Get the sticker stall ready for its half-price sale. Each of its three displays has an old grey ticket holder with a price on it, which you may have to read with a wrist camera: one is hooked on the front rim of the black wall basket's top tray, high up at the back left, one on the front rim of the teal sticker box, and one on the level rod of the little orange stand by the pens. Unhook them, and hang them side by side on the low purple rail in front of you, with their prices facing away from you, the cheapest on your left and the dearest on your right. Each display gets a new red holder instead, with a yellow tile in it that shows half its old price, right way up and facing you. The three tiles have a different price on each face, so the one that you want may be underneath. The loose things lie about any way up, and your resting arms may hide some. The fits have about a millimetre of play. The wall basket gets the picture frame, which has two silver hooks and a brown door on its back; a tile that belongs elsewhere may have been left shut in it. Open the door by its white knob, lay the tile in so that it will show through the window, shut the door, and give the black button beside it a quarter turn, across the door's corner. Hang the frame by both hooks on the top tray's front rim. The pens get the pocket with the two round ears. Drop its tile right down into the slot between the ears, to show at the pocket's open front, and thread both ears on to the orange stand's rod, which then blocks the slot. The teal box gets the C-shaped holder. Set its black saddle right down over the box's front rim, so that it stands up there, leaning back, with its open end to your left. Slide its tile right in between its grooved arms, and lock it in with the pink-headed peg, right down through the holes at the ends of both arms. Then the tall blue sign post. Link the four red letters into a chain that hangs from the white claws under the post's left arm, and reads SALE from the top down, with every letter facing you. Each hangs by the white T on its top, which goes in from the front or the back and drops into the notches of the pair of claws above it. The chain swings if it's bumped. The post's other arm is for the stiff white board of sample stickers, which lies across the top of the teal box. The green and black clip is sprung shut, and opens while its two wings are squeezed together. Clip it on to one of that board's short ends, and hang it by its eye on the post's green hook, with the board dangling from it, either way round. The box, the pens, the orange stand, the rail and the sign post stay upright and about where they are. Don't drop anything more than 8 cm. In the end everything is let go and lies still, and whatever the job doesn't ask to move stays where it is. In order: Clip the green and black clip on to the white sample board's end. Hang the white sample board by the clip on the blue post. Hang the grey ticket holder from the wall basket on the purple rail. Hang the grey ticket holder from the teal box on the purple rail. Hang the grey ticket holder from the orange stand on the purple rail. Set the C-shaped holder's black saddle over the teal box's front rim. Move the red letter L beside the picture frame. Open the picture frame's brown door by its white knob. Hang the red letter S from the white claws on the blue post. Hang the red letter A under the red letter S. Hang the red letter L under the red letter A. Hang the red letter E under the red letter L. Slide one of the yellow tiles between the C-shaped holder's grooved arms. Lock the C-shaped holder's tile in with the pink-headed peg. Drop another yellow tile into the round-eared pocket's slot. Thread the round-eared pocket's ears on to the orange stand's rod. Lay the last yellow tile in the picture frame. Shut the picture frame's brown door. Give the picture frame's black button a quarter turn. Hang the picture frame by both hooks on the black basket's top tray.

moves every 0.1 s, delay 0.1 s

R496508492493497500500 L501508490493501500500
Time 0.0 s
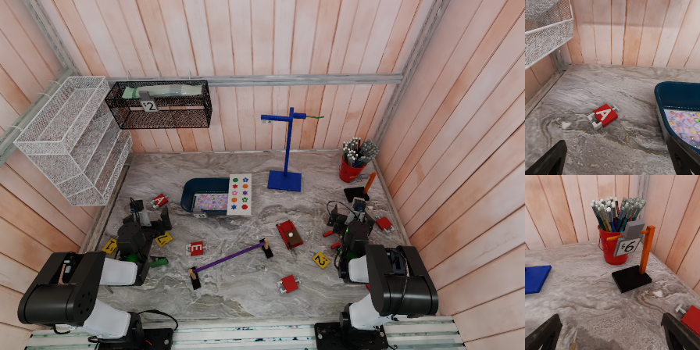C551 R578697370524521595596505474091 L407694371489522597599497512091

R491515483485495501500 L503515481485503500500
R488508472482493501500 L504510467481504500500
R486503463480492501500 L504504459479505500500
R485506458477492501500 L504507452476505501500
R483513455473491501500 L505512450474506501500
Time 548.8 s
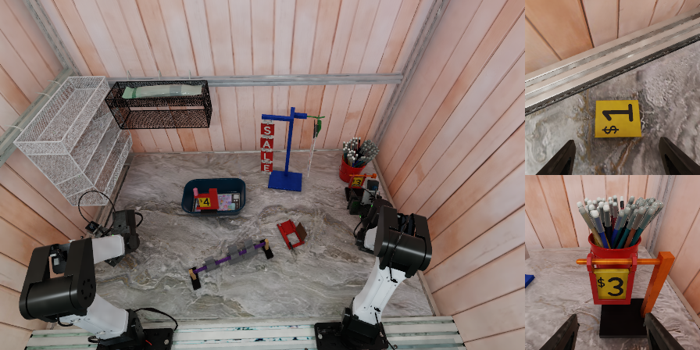C551 R593700393506520598600502494060 L369718347434571526537500593075

L495512503
L494513503
L493513502
L495512502
L497509502
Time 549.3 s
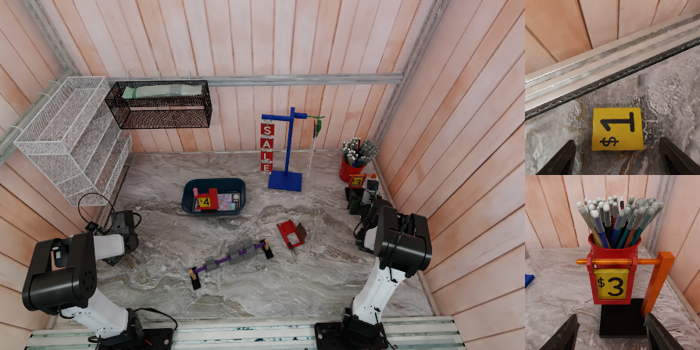C551 R593700393506520598600502494060 L367720348434570526537500593075

L499507502
L499507501
L499507500
L499507500
L500506499
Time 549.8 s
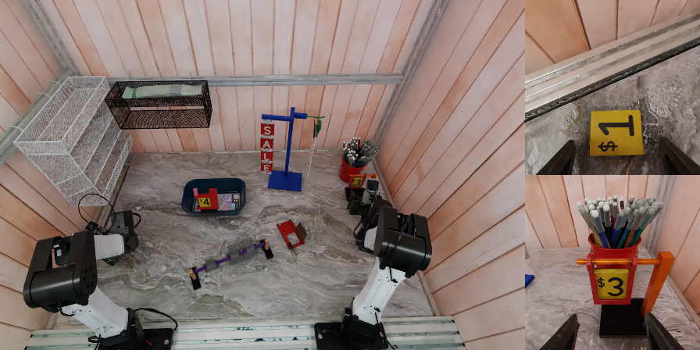C551 R593700393506520598600502494060 L367722349434570526537501593075

L500503500
hold
hold
hold
hold
L500500500500500500468
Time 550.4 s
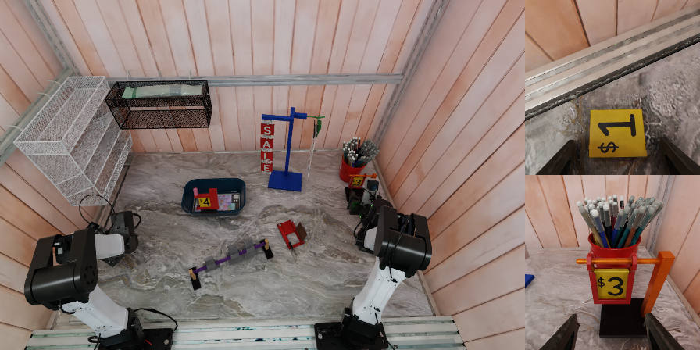C551 R593701393506520598600502493060 L367722349435571526538501592075

L500500500500500500468
L500500500500500500483
L500500500500500500495
L500500500500500500495
L500500500500500500495
L500500500500500500505
hold
L508484497
L516469494
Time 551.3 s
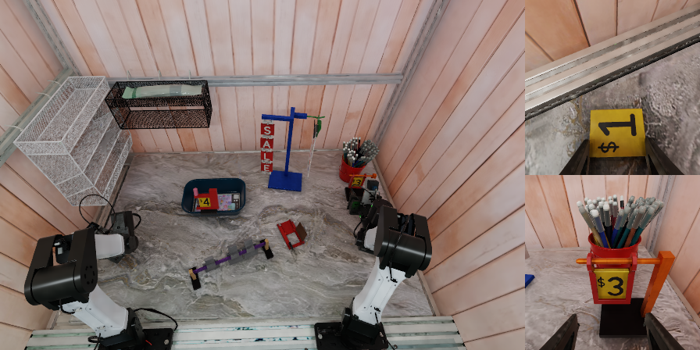C551 R593701393506520598600502493060 L367722348435571526538501592049

L515470494
L509475498
L501488497
L500495496
L499493498
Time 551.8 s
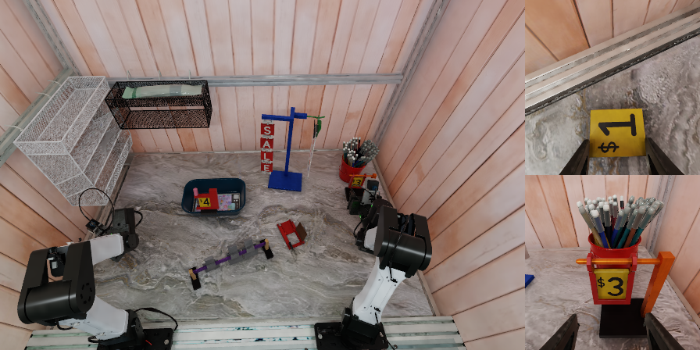C551 R593701393506520598600502494060 L371717347436572527540501592049

L498492500
L498492501502498502500
L499493502
L499494502
L500496502
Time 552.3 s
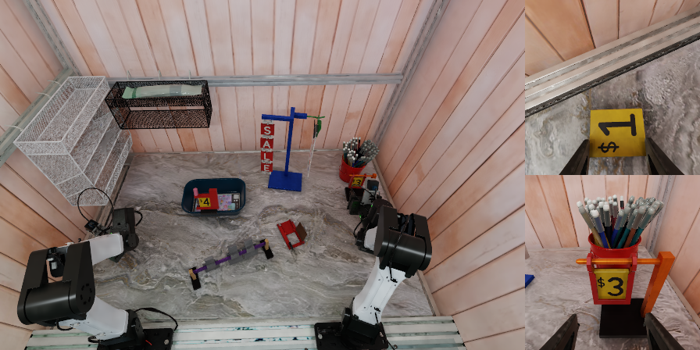C551 R593701393506520598600502494060 L370716346435571525538502593049

L500498502
hold
hold
hold
R485496497502493499516 L513503497496503493500
R471492494503485499516 L525506493492505487500
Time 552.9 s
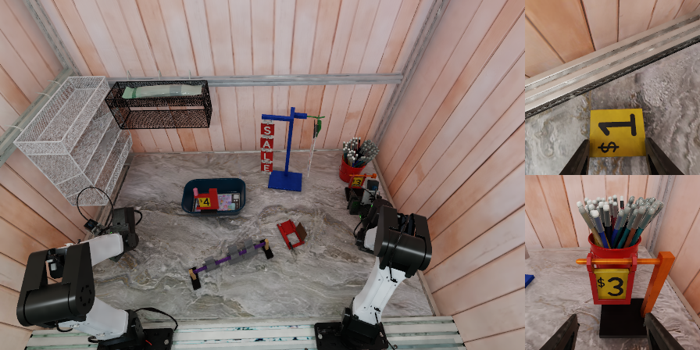C551 R593700393506520598600502494063 L370715347434571525537502593049

R461487486504480499508 L537501493490505482500
R455483478505478499500 L544497492490503480500
R454476476507478498500 L546496489489502480500
R453471476509478497500 L547496485488501479500
R453472475509478497500 L547496482487500478500
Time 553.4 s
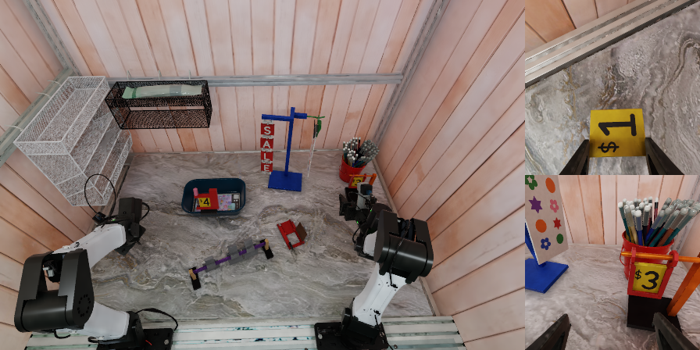C551 R582699387486518597599503513075 L383710349448582525543500590049

R454475474508479498500 L546496482487500478500
R454476473507478498500 L547494483487500478500
R454477472507478498500 L549493483487500478500
R455479472506479498500 L547493483487500478500
R455482471505479499500 L548494483486500478500
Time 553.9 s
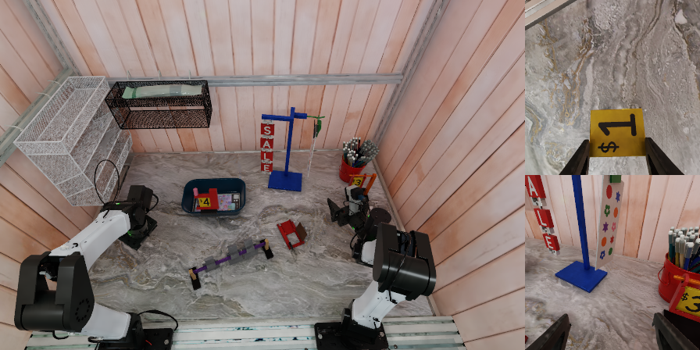C551 R567690379464511592593498537075 L400704349469593520545496589049

R455484470504479499500 L548495483485501478500
R457487469503479499500 L548496484485501478500
R458488469503480499500 L549496485485502478500
R460489469502480499500 L549495485485502478500
R461490470502481500500 L548494487485502478500
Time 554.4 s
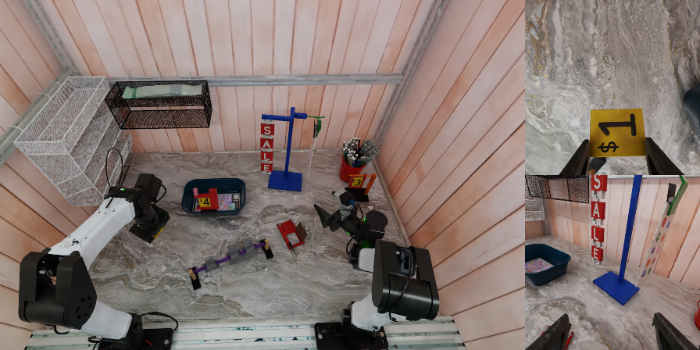C551 R551682370441504580580492559075 L418697350494599514547491588049

R463490470501482500500 L549493487485502478500
R463492471501483500500 L549492488485502478500
R465493472500485499500 L548492488486502479500
R465493473500485499500 L548491488486501479500
R465494473499485499500 L548490487485501479500
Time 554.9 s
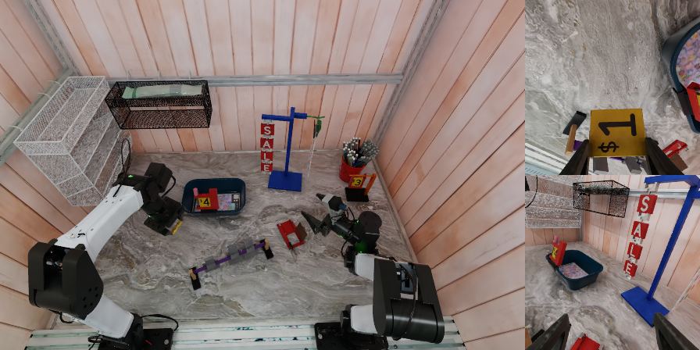C551 R539676362427501568567488573075 L433691351515599507549486586049

R468496475498486500500 L546491488485501479500
R468495475498486500500 L547490489485501479500
R467493476499486499500 L547489489485501479500
R468492477500486499500 L546488489485501479500
R467489478501486499500 L547488490485501479500
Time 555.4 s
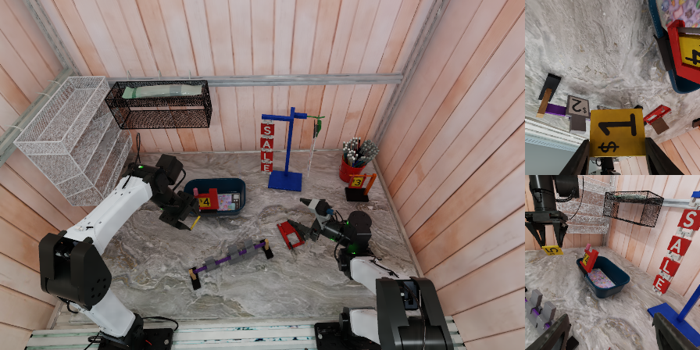C551 R526672354415501553553486584075 L450685351536593500548482586049

R467487479501486499500 L547487491484501479500
R470487481501487499500 L543489492485500481500
R481491487500492499500 L544488493485500481500
R492496493499496499500 L545488493484500480500
R498499495 L542489494485500482500
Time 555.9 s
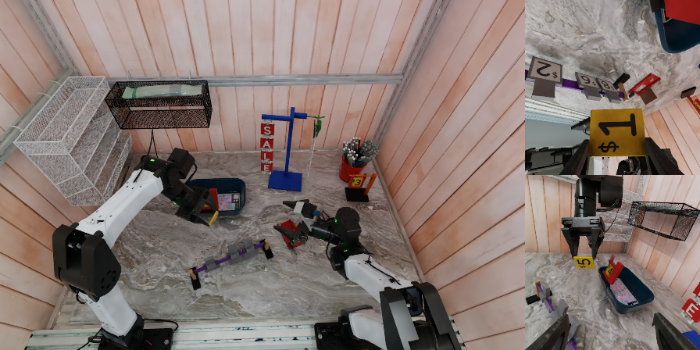C551 R515668348408501539539484591075 L465679352554584492546479586049

R499498496 L544489495485500481500
R499497496 L546487496485500480500
R499496496 L543487498486500481500
R499496497 L545487498486501481500
R499497498 L543487498486501481500
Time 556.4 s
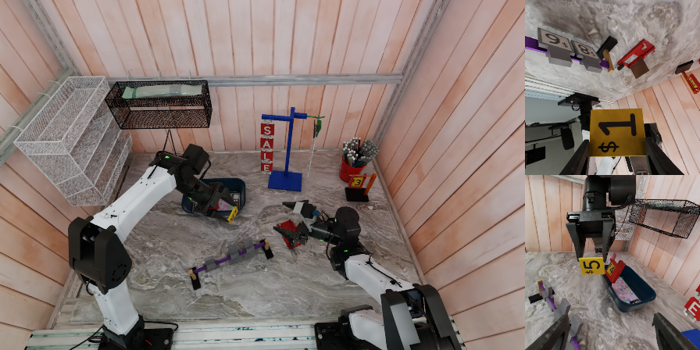C551 R514669348408502539538485591075 L480674352568572485542479588049

R499499498 L541488498487501482500
L531491498489501485500
L527493499489501487500
L524494500489501488500
L523496499490502489500
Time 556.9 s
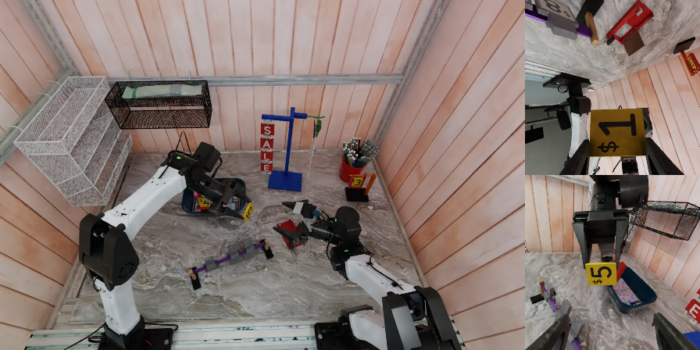C551 R514668347408501538538484591075 L493669352578559480539478589049

L521497498490502490500
L518498498491502491500
L517498498491502491500
L515499498491502491500
L515499498491502492500
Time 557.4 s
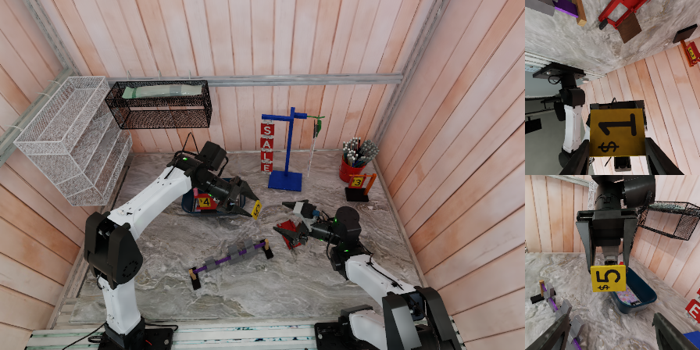C551 R514668347408501538538484591075 L497667352581554479538479590049

L515501498491503492500
L512503497492503494500
L509503498492503495500
L506502498493502495500
L505502498493502495500
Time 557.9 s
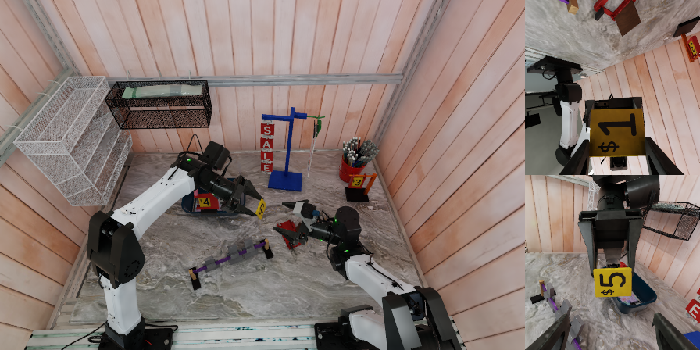C551 R514668347408501538538484591075 L500667353583551478537479590049

L504504497493502496500
L504504496493503496500
L503505496494503497500
L502505497495502498500
L500501498497501498500
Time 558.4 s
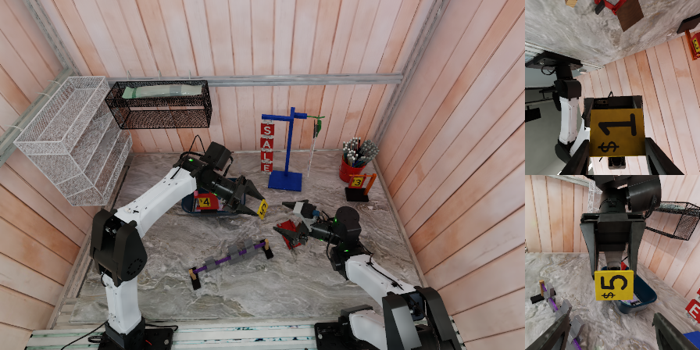C551 R514668347408501538538484591075 L502667352584547475538482591049

L499499498
hold
hold
hold
hold
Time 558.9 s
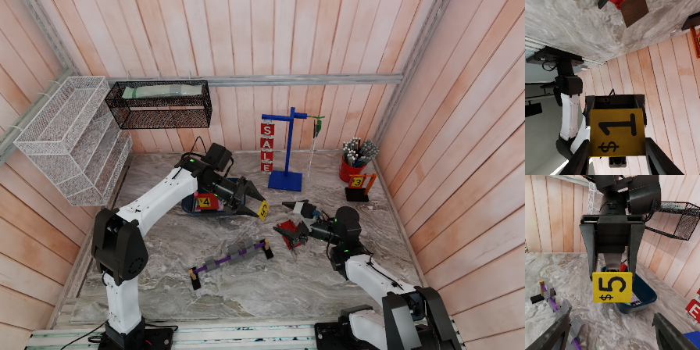C551 R514668347408501538538484591075 L502667352585545472538483591049

hold
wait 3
R498500502
R496499503500501501500
R489500506
R486502510
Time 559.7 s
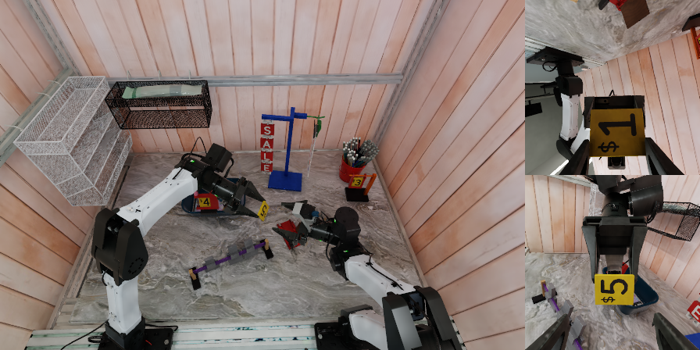C551 R513668346407501537536484592075 L502668352585545472538483591049

R489503511
R491499513
R491494513501503502500
R490493513502502502500
R493493513501502502500
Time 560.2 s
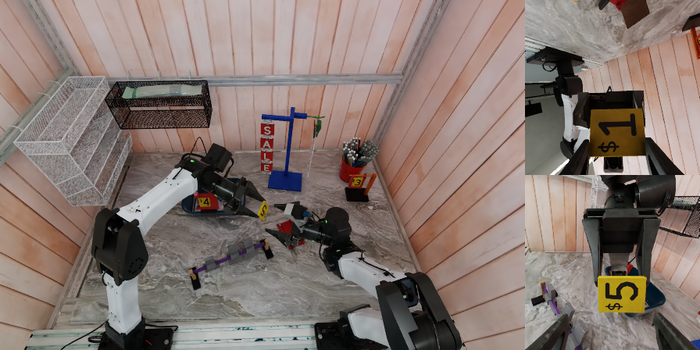C551 R508671347407502536536486592075 L502668352585545472538483591049

R494492512502502502500
R494491512502502502500
R492492511
R491492512
R494492511
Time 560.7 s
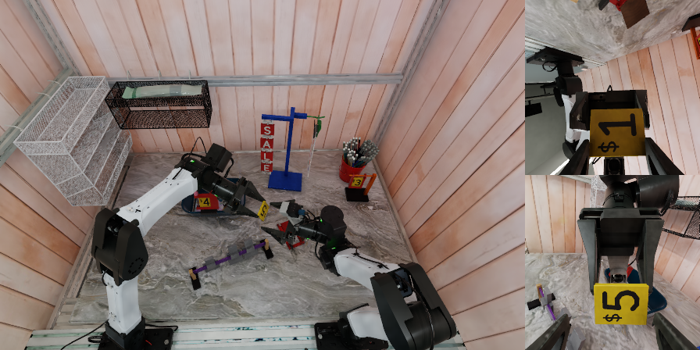C551 R505671349407502536536485592075 L502668352585545473538483591049

R497493510
R499493509
R499494508
R499494508
R499494507
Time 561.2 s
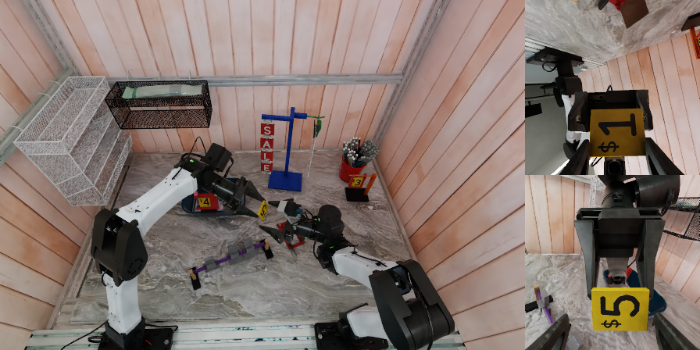C551 R504671350407501537536485592075 L502667352585546473538483591049

R499495506
R500496503
R500498502
hold
hold
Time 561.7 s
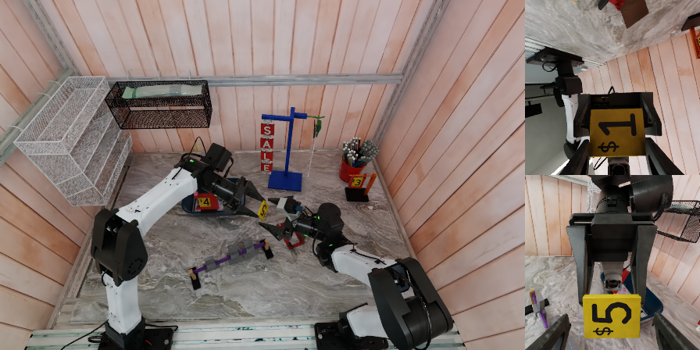C551 R504669352407500538537485591075 L502667352585546473538483591049

hold
hold
R500501500500500500468
R500501500500500500468
R500501500500500500484
R500500500500500500495
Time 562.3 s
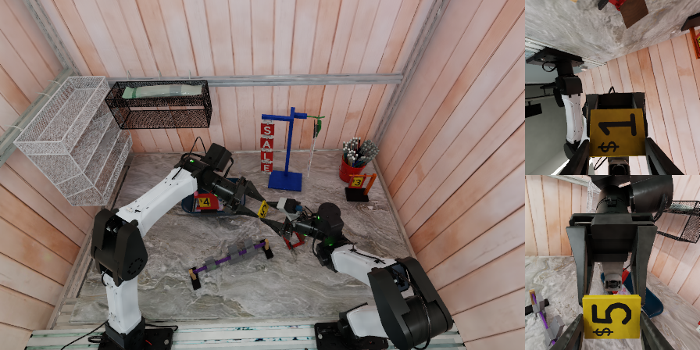C551 R504669352407500538537485592049 L502667352585546473538483591049

R500500500500500500495
R500500500500500500495
R500500500500500500505
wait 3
L500500500500500500514
L500500500500500500511
L500500500500500500507
hold
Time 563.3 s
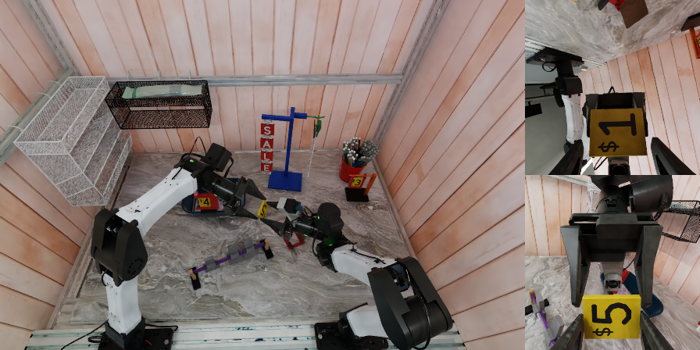C551 R504669352407500538537485592049 L502667352585546473538483591061

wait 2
L496498501
L492496503
L485492505
L480488507
L480485508
L487490504
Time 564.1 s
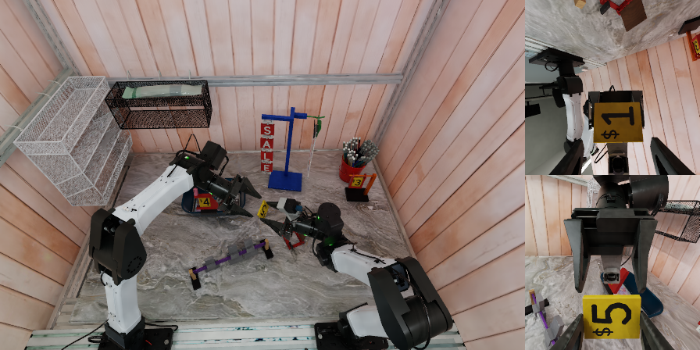C551 R504669352407500538537485592049 L498666353585547474537483591060

L490493501
L492495501
L492495503
L492496505
L493499504
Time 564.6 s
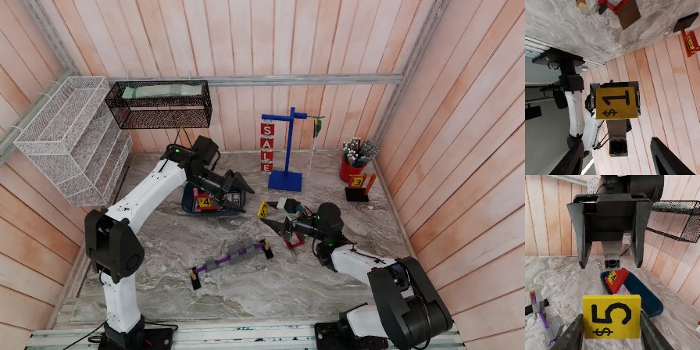C551 R504669352407500538537485592049 L493662354585547475537481591060

L493500504
L494502505497501499500
L496504505497501499500
L499505505497501499500
L501506504497501499500
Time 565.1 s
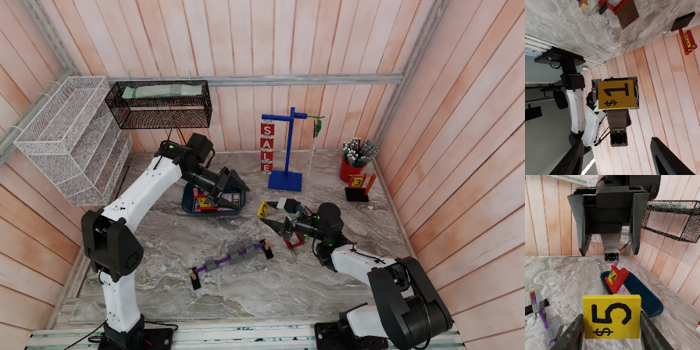C551 R504669352407500538537485592049 L490659354585547475537481591060

L502506505497501499500
L502506505
L502506505
L501506504
L500503502
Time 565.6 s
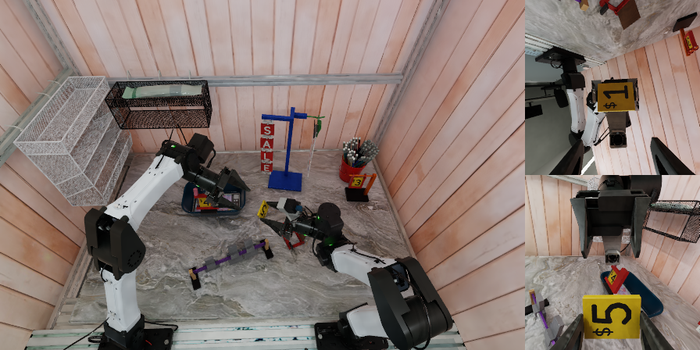C551 R504669352407500538537485592049 L490661355585547474538482591060

hold
L500498500
hold
hold
hold
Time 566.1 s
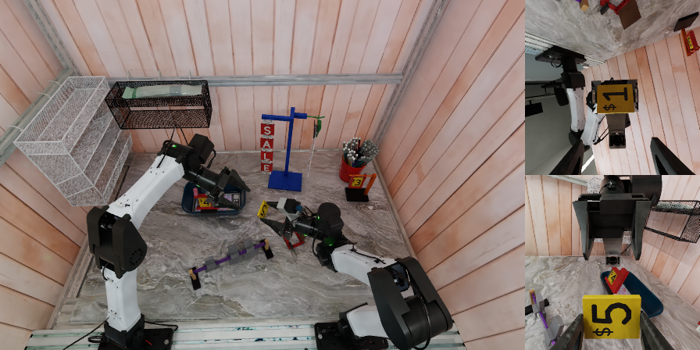C551 R504669352407500538537485592049 L490661355585546473538483591060

R502507501492502499500 L496504505508500502500
R503515503484504499500 L493508510515500504500
R505518503477507499500 L482510508522501506500
R507517502474508500500 L472511504526501509500
R508514500472509500500 L465506498528502510500
R508515500471510500500 L463500496531503510500
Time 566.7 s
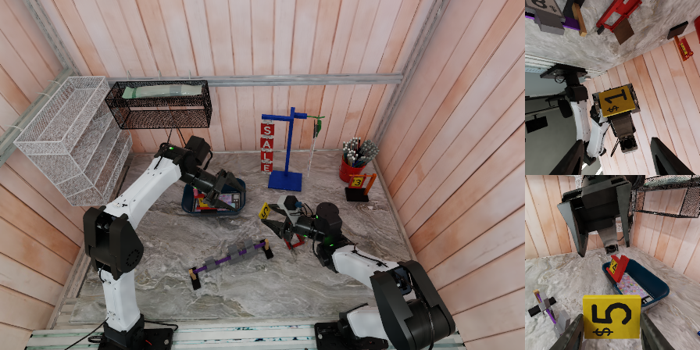C551 R505674352410508542543502590049 L485666357582553479540472587060

R508516500471510500500 L463500496531505511500
R508517500470511499500 L463504496531505512500
R509518499470512499500 L463507497529506513500
R509517498471512499500 L462509496529506514500
R510517498471513499500 L461507498529507515500
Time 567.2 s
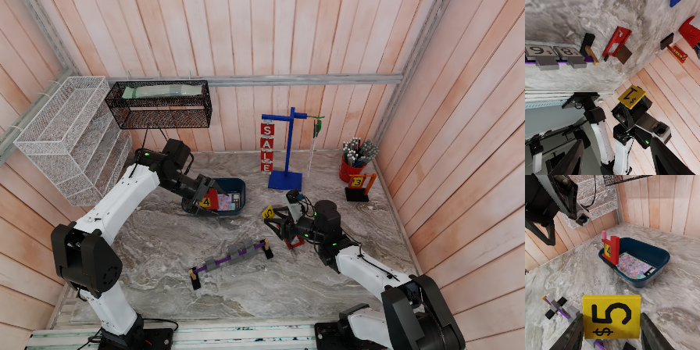C551 R508678352416524549554531578049 L472666355575565493548453574060

R510517498471513499500 L460507497528508516500
R510516498472514498500 L460506498528508517500
R510514497473514498500 L460507497527509518500
R510513496474514498500 L459507496525509519500
R511513496475515498500 L459506497525509520500
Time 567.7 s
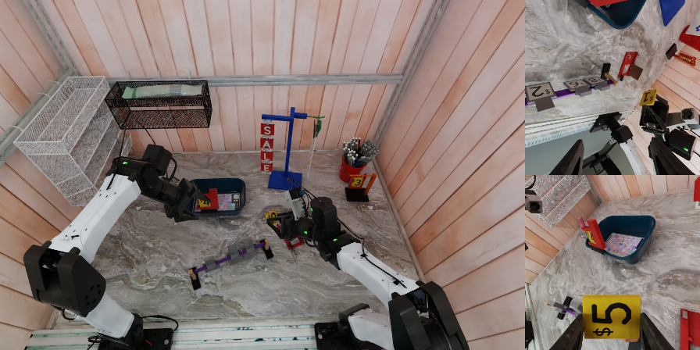C551 R511683352425543551567554552049 L457668352563577507564443552060

R511512495476515497500 L459507495523510520500
R511512495476516497500 L460507494521510520500
R511511496477516497500 L460506494520511521500
R511512496477516496500 L460507493519511521500
R509511496483512497500 L470505495514508517500
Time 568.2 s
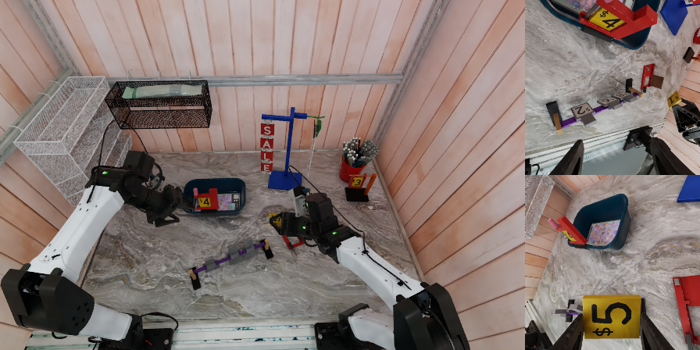C551 R514685352435557551574562526049 L445670350550585518578447533060

R508511496485510496500 L472505495513508516500
R507510496486509496500 L475505496512507515500
R505507498488508497500 L474505495511506515500
R504505498491506498500 L479502497510505512500
R502504498493504498500 L481501499509505511500
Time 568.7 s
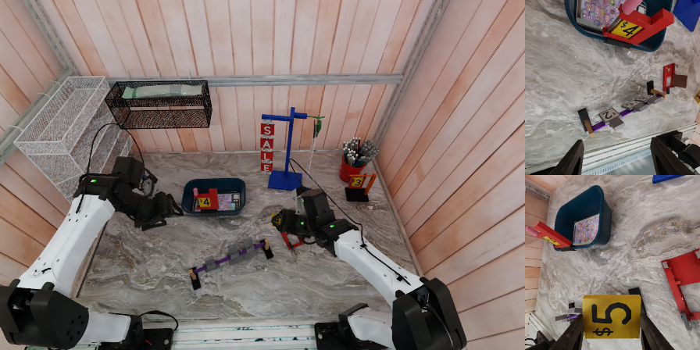C551 R515687352443566548578562507049 L436671348540589523587455520060

R501502499495503498500 L483503498508504510500
R499500501496502498500 L483503498507504510500
R499499501497502499500 L484502497507503510500
R499499501497501499500 L484501498507503509500
R499500501497501499500 L484502497507503509500
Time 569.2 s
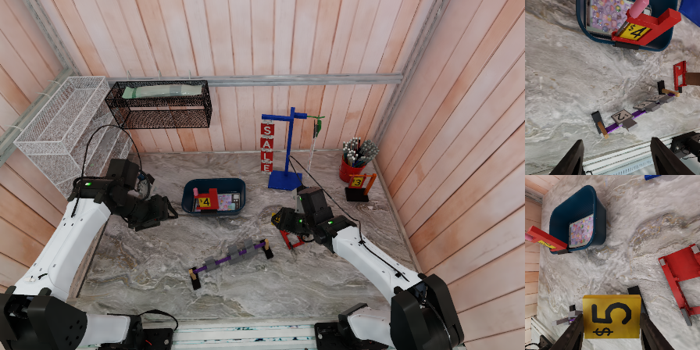C551 R515687353445569547579562501049 L432672347535590525591461513060

R499500500497501499500 L485501498506502508500
L489501499506501507500
R500501498 L491500500505501506500
R500501498 L493500500504500505500
L493500501504500505500
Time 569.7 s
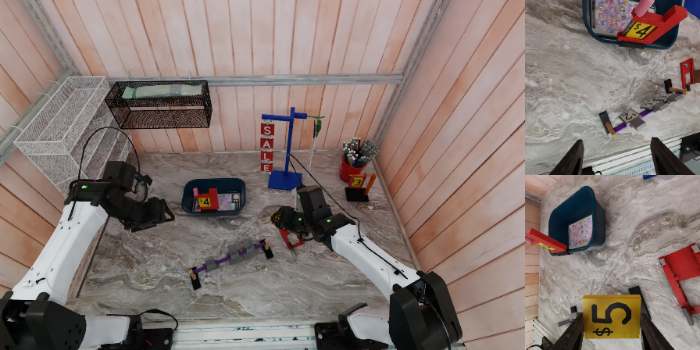C551 R515687353446570547579562499049 L430672346533591527593464510060

L493500501504499505500
L495499501504499504500
L497499502503499502500
L499499503
L500501502
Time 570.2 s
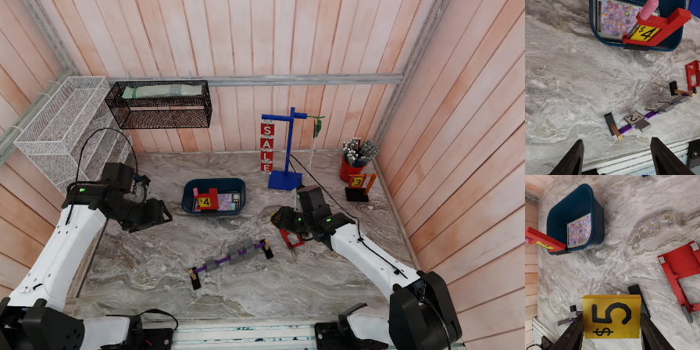C551 R515687353446571546579561498049 L428672346529591530594467509060

hold
hold
hold
hold
R502503501495505498500 L489502498502504507500
R505507501489510496500 L476504496505507514500
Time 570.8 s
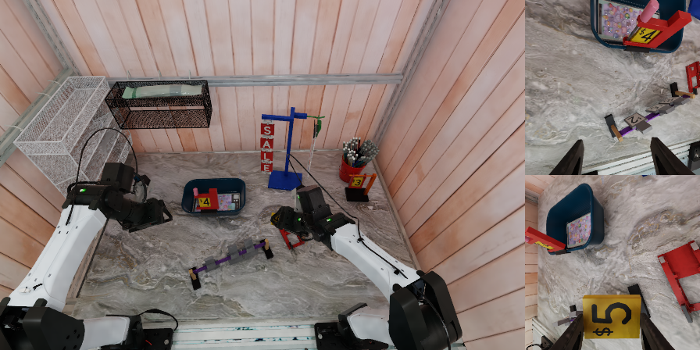C551 R515687353447571546579561498049 L428672347528591530594468509060

R507510501485515494500 L464506495507509520500
R510514499482518493500 L458505494508511524500
R513517497481520492500 L459504495507512524500
R515519496480521491500 L462505495506513523500
R516519496481522489500 L474503497504510516500
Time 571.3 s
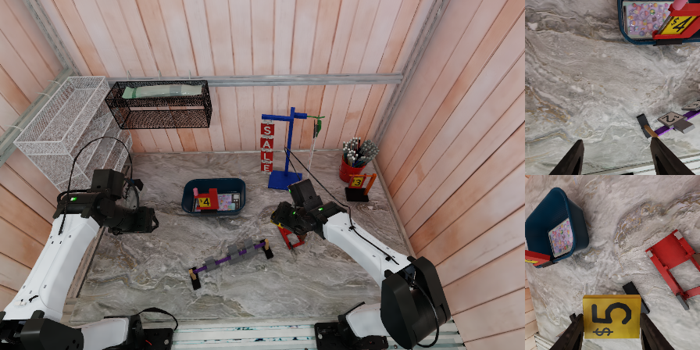C551 R515690355459581541581553475049 L416675344511593534599490497060

R517518495482522489500 L485501499503507510500
R517518494483522488500 L493498502502505506500
R518518493483522487500 L496498502501502503500
R518518493484523486500 L497499501
R519518493485523485500 L498499501
